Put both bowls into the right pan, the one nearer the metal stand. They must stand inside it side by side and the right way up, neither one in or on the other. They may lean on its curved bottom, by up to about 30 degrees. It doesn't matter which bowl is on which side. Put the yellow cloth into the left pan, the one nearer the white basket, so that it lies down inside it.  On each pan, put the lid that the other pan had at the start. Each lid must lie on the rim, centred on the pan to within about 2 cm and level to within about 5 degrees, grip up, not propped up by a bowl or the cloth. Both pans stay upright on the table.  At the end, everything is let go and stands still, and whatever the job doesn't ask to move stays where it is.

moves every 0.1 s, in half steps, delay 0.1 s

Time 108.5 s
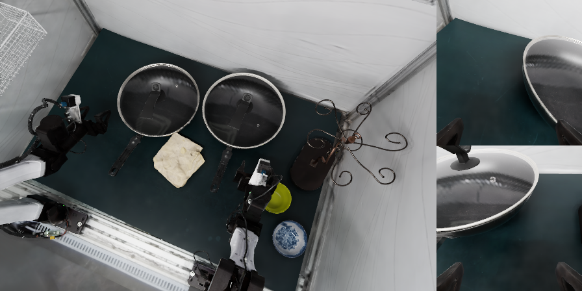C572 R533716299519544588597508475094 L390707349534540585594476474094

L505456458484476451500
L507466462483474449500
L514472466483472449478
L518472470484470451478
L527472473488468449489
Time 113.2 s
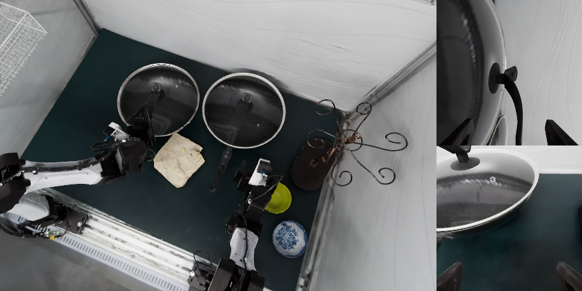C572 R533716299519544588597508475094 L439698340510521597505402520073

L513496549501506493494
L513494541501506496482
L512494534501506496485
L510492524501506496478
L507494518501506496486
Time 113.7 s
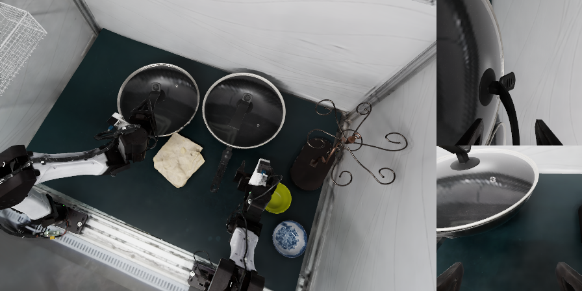C572 R533716299519544588597508475094 L440698348511521597504402520049

L504496513501506496478
L503496508501504496485
L504496507501504496468
L503496506500504497476
L503498506500504497492
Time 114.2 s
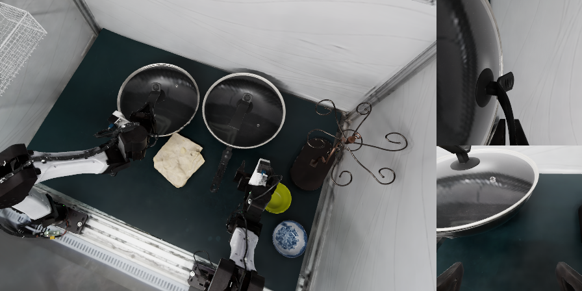C572 R533716299519544588597508475094 L441697349512520597503402520007

L503498506
L501498504
L501498504
L499482504503502497496
L497468503506502494496
L497452503507502490496
L496438501510502487496
L496428501510504487496
L494418500510502484496
L494416497513502484496
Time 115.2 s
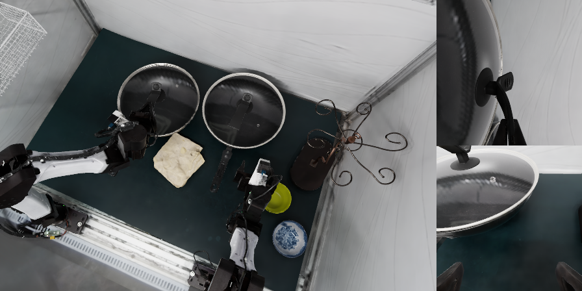C572 R533716299519544588597508475094 L440697349513521597502402521005

L493414496513502484496
L494416497514500483496
L494418497513500482496
L497418497514498480496
L497418497515498479496
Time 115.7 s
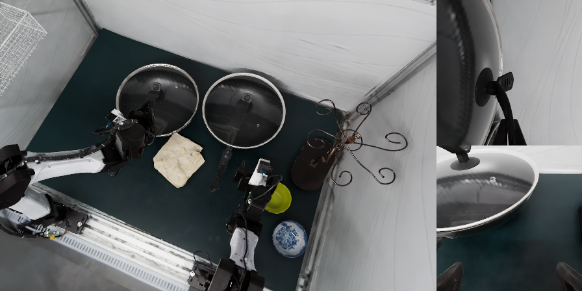C572 R533716299519544588596508475094 L440696349514523596505403522005

L497418500515498479496
L496418501515498479496
L497420500515498479496
L499422501517496477496
L500428503517496474496
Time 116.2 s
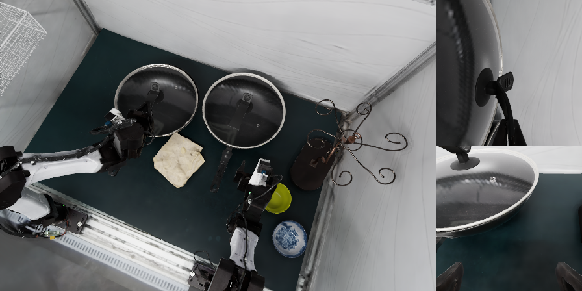C572 R533716299519544588596508475094 L439695349515523596507403523005

L499442507514494477496
L500456508513494479496
L501466507511496483496
L501472504508496486496
L501478504507498487496
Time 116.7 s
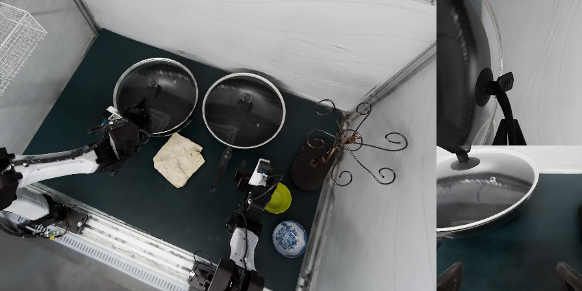C572 R533716299519544588596508475094 L439689349515519597501402519005

L503486503504498493496
L503492503
L504496501
L504500501
L506500500
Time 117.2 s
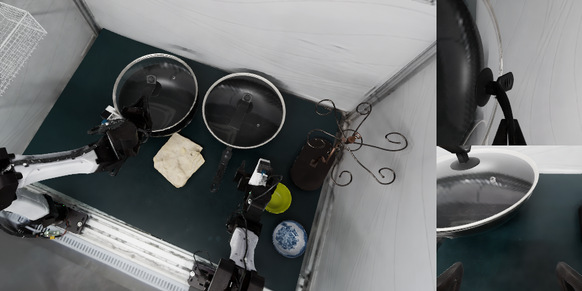C572 R533716299519544588596508475094 L439687349514515598497401516005

L506500500
R493478499496492499460 L490480496
R486456500491482494460 L473462490
R473422502487470490471 L455448483
R465398505486460486491 L440444478
R448412496479454487495 L428464477497504506496
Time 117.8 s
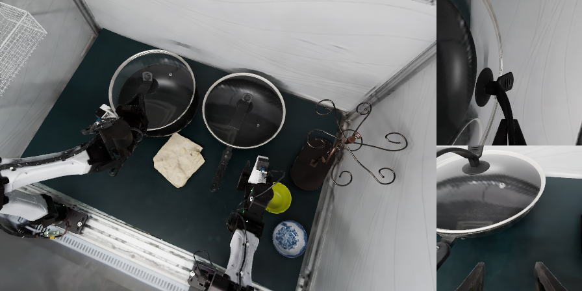C572 R531708300514546588598504482049 L436678348514512598493401513005

R433440485469452489500 L421496475493504513496
R423476478466454492500 L419530474489504523496
R419492477467458493500 L422548471486508526496
R418496478473460493500 L430550471486510526496
R419494479477464492500 L432544472487512521496
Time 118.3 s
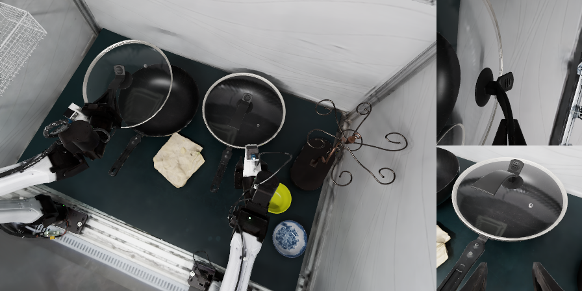C572 R522695300497556583600496507047 L418667343511509599489401510005

R421486484483464492500 L432538472489512520496
R421484487484466490500 L430536471490512518496
R419486488486466492500 L429538469490510518496
R419488488486466492500 L430540471490512518496
R422494488484468490500 L435544472489512520496
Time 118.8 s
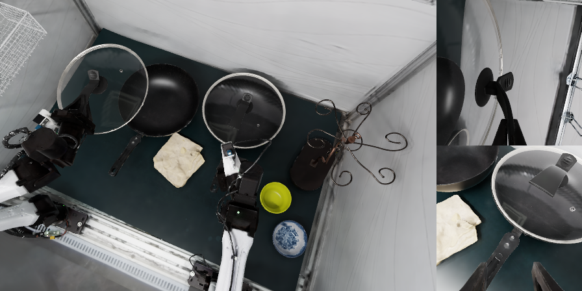C572 R507695299483566573596493529047 L400665338510508599490401509005

R424498489484470490500 L436546474487514518496
R426502489483470489500 L442546474486514520496
R429504489483470489500 L446546475485516519496
R426504489483470489500 L449546475485518519496
R424502489483470489500 L450548476486520517496
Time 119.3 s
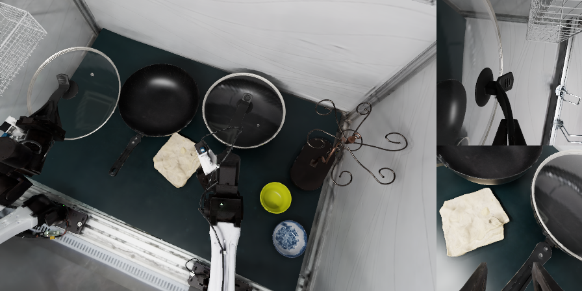C572 R491694298472573562587492549047 L380662332507507599491401508005

R428502488483470489500 L460550481485522516496
R425504488483470489500 L477548486485524516496
R422506488482468487500 L494546492485526513496
R429508486483472489500 L499542499487522510496
R432520486483474489500 L489536511489510509496
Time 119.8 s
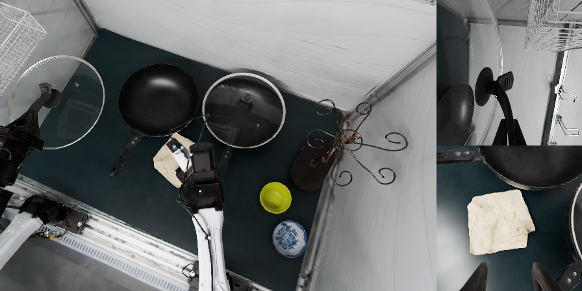C572 R475695297466580548575492566047 L370662325515509598495401509005

R433532485484474490500 L482536524489498509496
R500500500500500500500 L500500500500500500496
R500500500500500500500 L500500500500500500496
R510490501 L499500501
R497492497 L506502506
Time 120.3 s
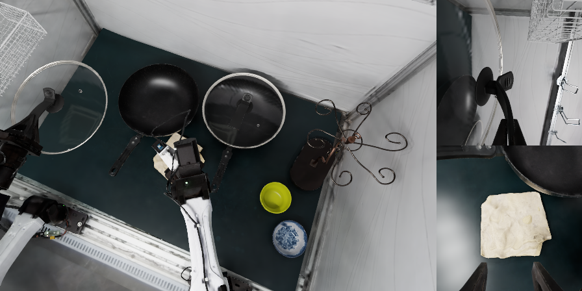C572 R468698297465584541569494572047 L370663322520511597497401512005

R497492497 L510494507
R497492497 L514492508504508499496
R497492497 L514490508504508499496
R497492497 L517488508504510499496
R497492497 L517488508504508499496
R497492497 L514486506506508497496
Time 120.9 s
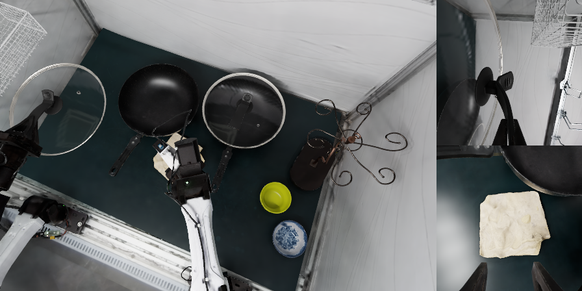C572 R468698297465584541569494572047 L370665322518513598497401513005

R497492497 L510482504508506497496
R497494497 L504480504508502497496
R497496497 L503478503510502499496
L500476500511500497496
L499476501511498497496
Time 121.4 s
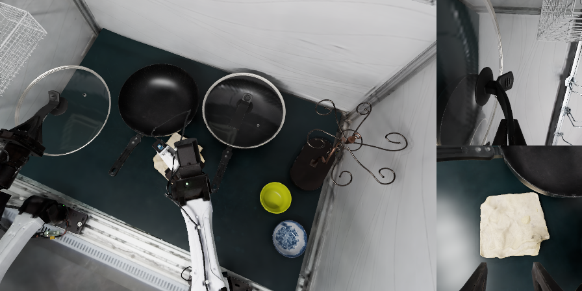C572 R468697297465584542569493572047 L372666323522515596498401516005

L499476501511498497496
R476520499496494499500 L499476501511498497496
R453538496494490497500 L496476501511498497496
R438560495493486496500 L496476501510498499496
R438578501490488493500 L497478503510498499496
R446592503489492492500 L500478503510498499496
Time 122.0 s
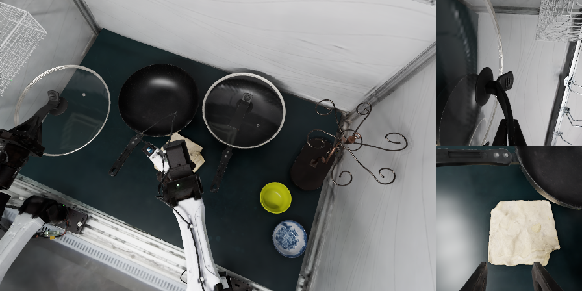C572 R460700295462584538562493578047 L371666322522515597498401515005

R468568507491498494500 L499478504510498499496
R477568509496500496500 L499478504510498499496
R485566510 L500478503510500499496
R482574507496502496500 L501478504510500499496
R482572504494502497500 L501478504510500499496
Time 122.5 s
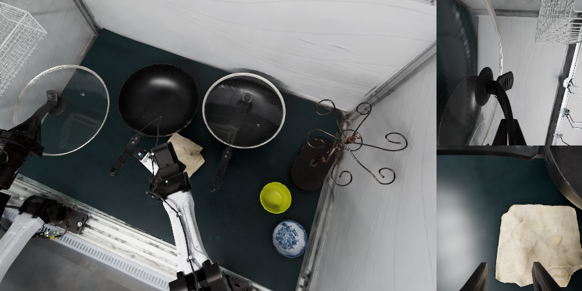C572 R452711295462586533558494581047 L371666322520515597498401515005

R486560509 L501478504510502499496
R493550510 L503478503510502499496
R497546509 L503478503510502499496
R499544504 L504478501510502499496
R500544503496504496500 L503478503510502499496
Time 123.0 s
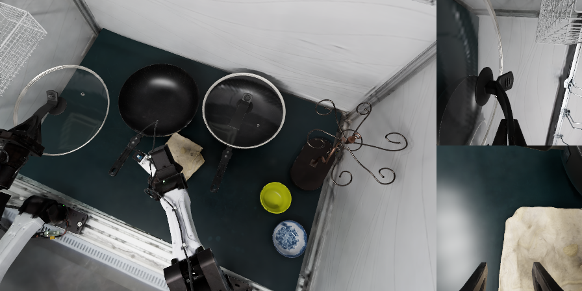C572 R449718295461586533557495582047 L371666323520515597498401516005

R500544503496504496500 L503478503510502499496
R500544503496504496500 L501476501510500499496
R503544500494504497500 L501476501511500497496
R503538500494504497500 L501476501511500497496
R506534500494504497500 L500476503511500497496
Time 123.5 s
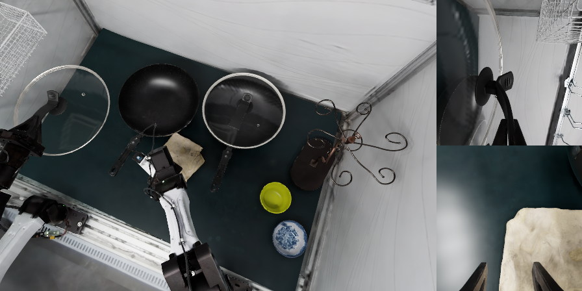C572 R448721295462586533557494582047 L371666323520515597498401516005

R506530500494504497500 L500476503511500497496
R506528497494504497500 L500476503511500497496
R506530497494504497500 L501476501511500497496
R506530497494504497500 L501476501511500497496
R506526497494504497500 L500476503511500497496
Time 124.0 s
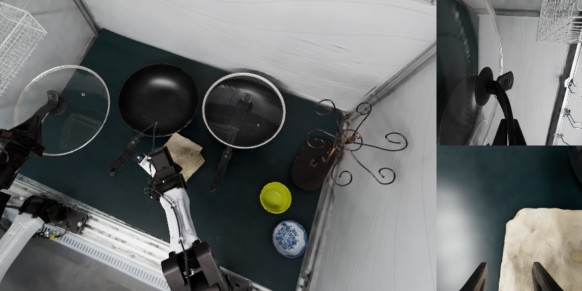C572 R448723296462586533557494582047 L371666323520515597498401516005

R504514499 L499476501511500497496
R503504503 L500476503511500497496
L501476501510500499496
L501478501510500499496
L500478503510500499496
